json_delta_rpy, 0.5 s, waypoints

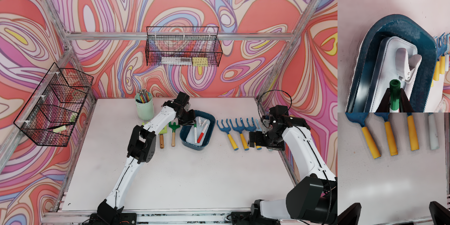R 278 -356 176, 22 -4 -97, -18 -98 0, 96. L 486 -83 71, 16 -63 -76, -12 -78 62, 14. Camera -123 67 899, 64 -1 -77, -1 -100 0

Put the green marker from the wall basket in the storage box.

{"right": {"position": {"x": -0.1, "y": 0.1, "z": -0.1}}, "left": {"position": {"x": 3.1, "y": -4.8, "z": 4.0}, "rotation": {"roll": -1.5, "pitch": -1.5, "yaw": -1.0}, "grip": 0.00}}
